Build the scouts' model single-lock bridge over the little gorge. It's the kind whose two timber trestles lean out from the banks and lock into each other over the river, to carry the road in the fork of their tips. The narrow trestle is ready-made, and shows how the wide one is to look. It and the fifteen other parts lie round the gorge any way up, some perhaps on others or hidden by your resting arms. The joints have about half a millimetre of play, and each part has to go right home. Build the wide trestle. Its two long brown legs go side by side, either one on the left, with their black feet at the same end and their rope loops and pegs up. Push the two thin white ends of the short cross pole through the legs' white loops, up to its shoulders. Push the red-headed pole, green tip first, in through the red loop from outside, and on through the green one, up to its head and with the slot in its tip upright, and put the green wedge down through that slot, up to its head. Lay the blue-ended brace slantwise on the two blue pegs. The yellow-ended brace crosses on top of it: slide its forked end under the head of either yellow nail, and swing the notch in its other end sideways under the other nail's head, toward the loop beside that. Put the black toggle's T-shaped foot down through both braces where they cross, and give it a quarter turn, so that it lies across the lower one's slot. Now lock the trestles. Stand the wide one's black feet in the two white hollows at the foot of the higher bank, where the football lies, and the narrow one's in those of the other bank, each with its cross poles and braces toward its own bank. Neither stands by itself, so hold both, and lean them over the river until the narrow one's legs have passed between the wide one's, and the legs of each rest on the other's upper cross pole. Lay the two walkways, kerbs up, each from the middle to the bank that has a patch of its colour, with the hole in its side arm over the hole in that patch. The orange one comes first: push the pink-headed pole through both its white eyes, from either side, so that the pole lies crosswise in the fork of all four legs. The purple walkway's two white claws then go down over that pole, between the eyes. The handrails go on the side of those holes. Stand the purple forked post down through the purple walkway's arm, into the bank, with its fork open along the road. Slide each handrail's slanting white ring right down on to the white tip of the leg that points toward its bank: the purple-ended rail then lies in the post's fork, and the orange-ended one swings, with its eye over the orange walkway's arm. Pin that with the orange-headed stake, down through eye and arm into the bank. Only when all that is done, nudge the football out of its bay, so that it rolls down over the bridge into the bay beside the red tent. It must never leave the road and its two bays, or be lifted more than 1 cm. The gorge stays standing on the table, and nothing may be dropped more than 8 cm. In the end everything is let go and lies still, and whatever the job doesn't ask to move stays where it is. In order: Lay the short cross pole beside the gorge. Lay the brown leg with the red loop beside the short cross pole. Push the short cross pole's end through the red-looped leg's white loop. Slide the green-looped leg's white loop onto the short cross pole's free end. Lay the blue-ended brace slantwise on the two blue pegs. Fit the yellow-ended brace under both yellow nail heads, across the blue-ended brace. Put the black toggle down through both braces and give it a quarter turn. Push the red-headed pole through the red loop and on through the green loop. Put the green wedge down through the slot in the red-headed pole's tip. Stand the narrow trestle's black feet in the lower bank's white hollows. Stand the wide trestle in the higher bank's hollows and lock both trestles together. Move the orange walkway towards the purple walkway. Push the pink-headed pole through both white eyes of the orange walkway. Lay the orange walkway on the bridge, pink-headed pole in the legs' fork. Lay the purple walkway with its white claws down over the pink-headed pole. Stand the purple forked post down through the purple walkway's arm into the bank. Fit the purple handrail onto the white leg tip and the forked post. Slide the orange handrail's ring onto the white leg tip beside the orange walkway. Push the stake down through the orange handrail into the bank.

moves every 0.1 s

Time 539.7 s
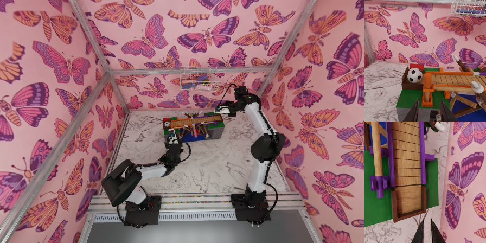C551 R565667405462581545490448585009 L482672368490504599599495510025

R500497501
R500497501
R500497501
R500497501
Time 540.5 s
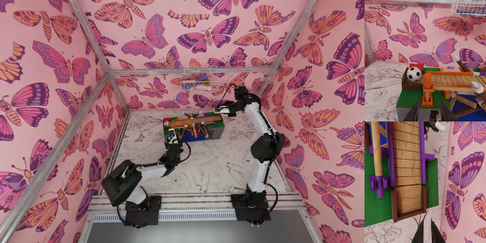C551 R565667405462581545490448585013 L482672368490504599599495510025

R514477489502500501518
R517473483501499501529
R519470479501499501519
R511473481501497501510
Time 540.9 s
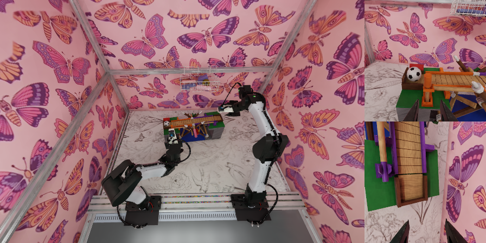C551 R571663403464581545492449586044 L482672368490504599599495510025

R502479485501496501500
R497485489501496501500
R496490491501497501500
R496491492501497502500
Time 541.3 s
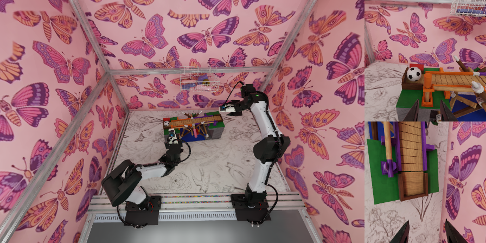C551 R571661401463581545492449586044 L482672368490504599599495510025

R496490493502497502500
R497491493501497501500
R498494495
R499498497
